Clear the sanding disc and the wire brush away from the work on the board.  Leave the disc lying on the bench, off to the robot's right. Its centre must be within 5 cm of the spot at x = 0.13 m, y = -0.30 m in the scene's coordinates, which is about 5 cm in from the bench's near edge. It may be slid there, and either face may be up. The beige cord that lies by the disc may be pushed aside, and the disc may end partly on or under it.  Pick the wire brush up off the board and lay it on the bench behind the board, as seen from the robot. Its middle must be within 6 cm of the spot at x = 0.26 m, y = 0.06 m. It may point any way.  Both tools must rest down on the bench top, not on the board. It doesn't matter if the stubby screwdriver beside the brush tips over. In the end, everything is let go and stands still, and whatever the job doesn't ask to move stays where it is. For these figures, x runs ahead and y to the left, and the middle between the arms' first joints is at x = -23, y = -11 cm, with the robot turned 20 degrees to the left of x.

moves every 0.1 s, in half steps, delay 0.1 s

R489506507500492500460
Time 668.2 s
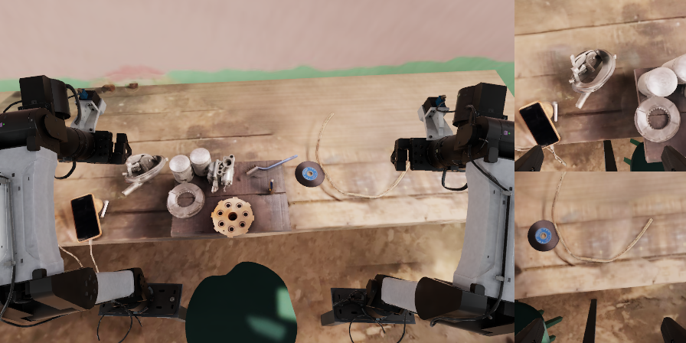C560 R591641340504589546600497497086 L417644348501589547600501497095

R477512512500482500460
R448526530502458502460
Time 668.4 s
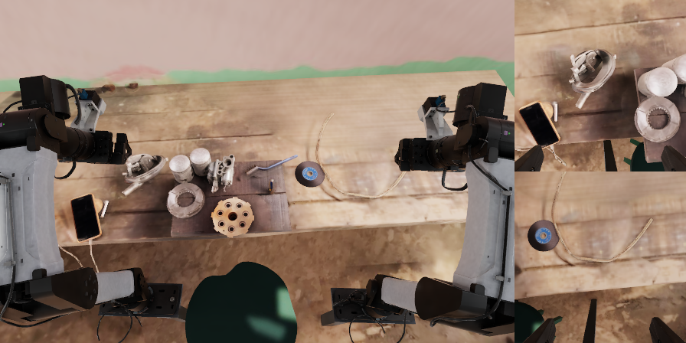C560 R591642340504589545600496499056 L417644348501589547600501497095

R420538548504434504477
R397546566508416507486
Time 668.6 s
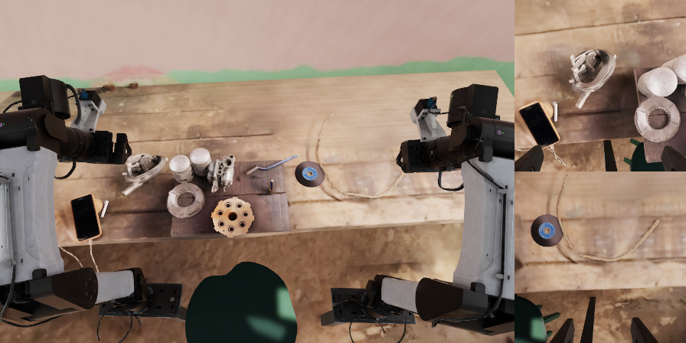C560 R584646343495590543599498517034 L417644348501589547600501497095

R386548575509406509500
R380548577511400509500
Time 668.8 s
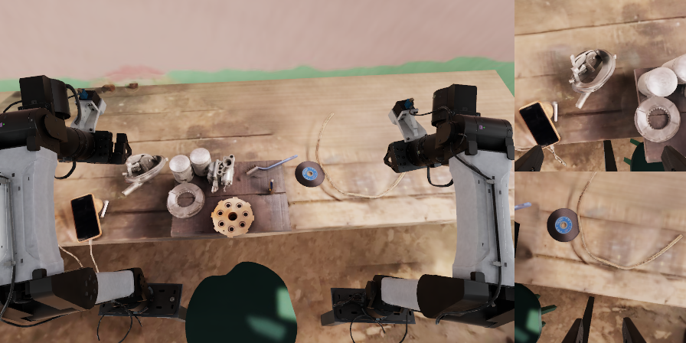C560 R578650347486590541594499533033 L417644348501589547600501497095

R378544577513396511500
R376544575513394511500
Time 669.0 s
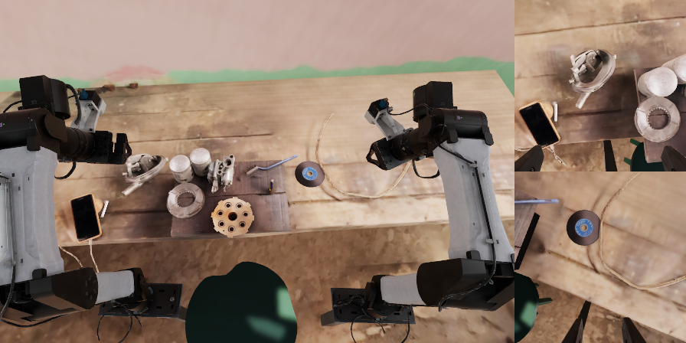C560 R569655352475590536584501555033 L417644348501589547600501497095

R374542570513394511500
R372534570517394513500
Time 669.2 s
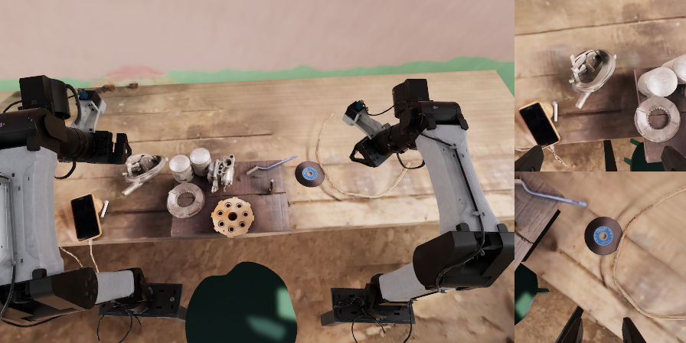C560 R561661358465590527567504574033 L417644348501589547600501497095

R372530566517394515500
R375532560519394516500
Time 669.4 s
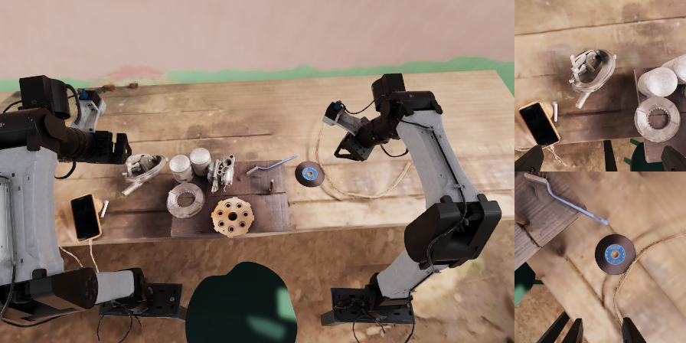C560 R551665364457588519546503589033 L417644348501589547600501497095

R376538552521394514500
R383542539521398512500
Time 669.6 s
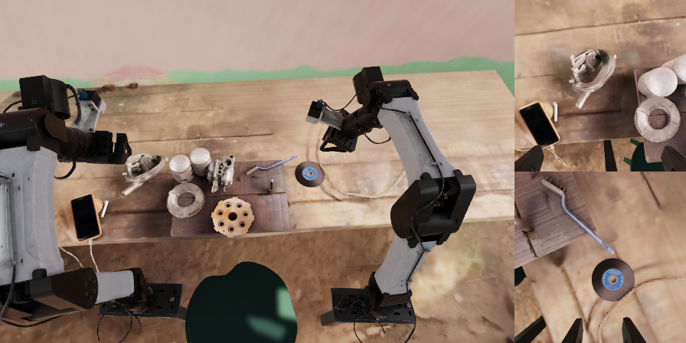C560 R542669371451587512522499598033 L417644348501589547600501497095

R389540533521400514500
R414528519517420513500
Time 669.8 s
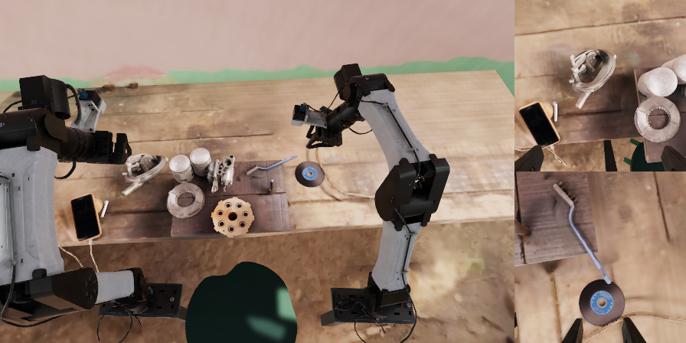C560 R533673376448585505497492600033 L417644348501589547600501497095

R438520503511440513500
R467508481501462510500
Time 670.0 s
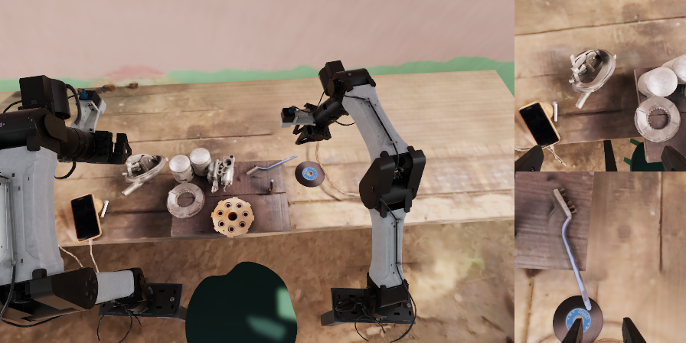C560 R528676380446584501481486597033 L417644348501589547600501497095

R482496479497478508500
R486494479493488508500
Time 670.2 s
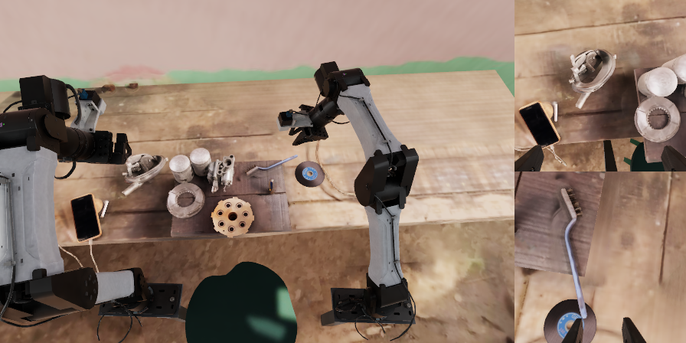C560 R527675380446584500475484595033 L417644348501589547600501497095

R487498481491492507500
R487502483491494507500
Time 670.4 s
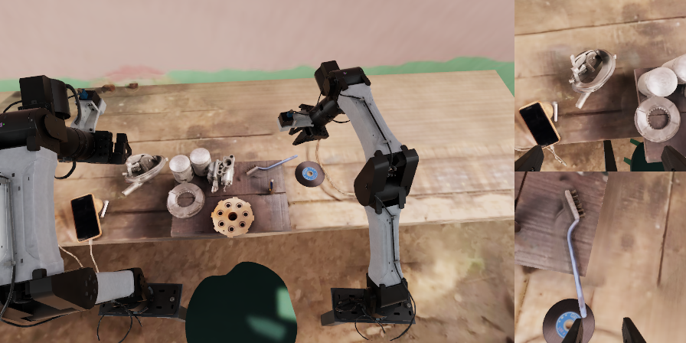C560 R527675379445584499473484595033 L417644348501589547600501497095

R487502485492494505500
R489504487492496505500
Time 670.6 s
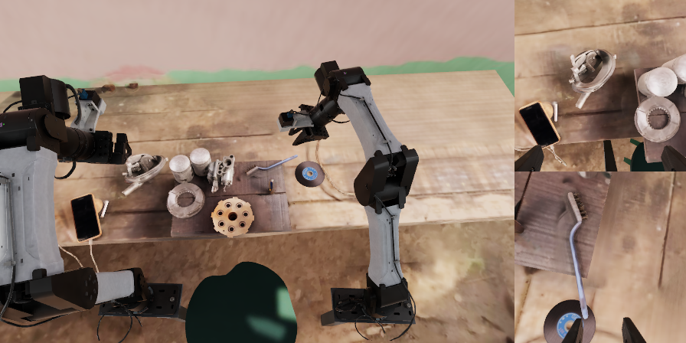C560 R526675379444583498473484595033 L417644348501589547600501497095

R491504491494498504500
R494502494
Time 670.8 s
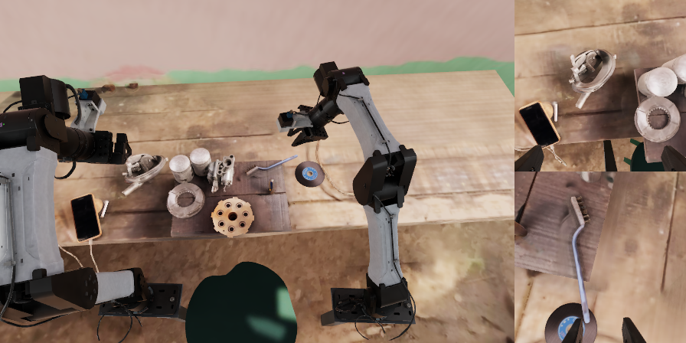C560 R525675378443582495472486595033 L417644348501589547600501497095

R498498496
hold
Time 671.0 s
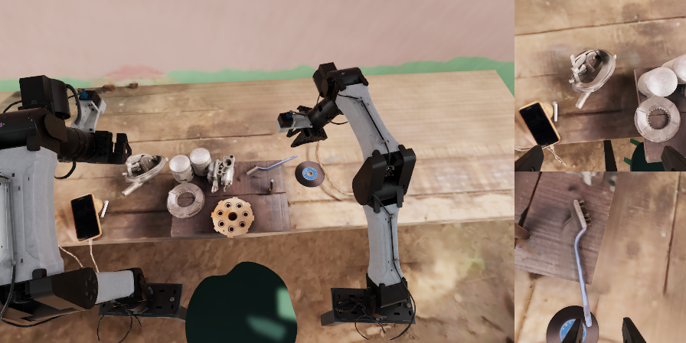C560 R525675377443582495472486595033 L417644348501589547600501497095

hold
hold
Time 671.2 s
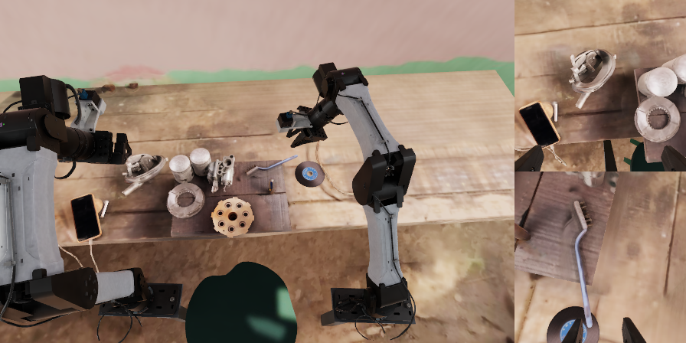C560 R525675377443582495472486595033 L417644348501589547600501497095

R493512491496496498500
R483524485494492498500
R462550469490480499500
R449574456488470501500
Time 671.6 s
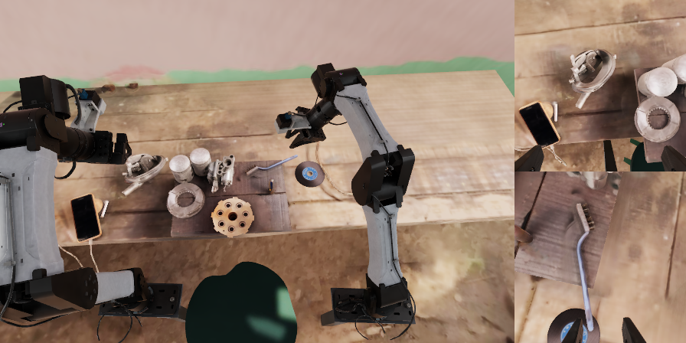C560 R523677375443582491468488594033 L417644348501589547600501497095

R451582460488470501500
R458576473490476501500
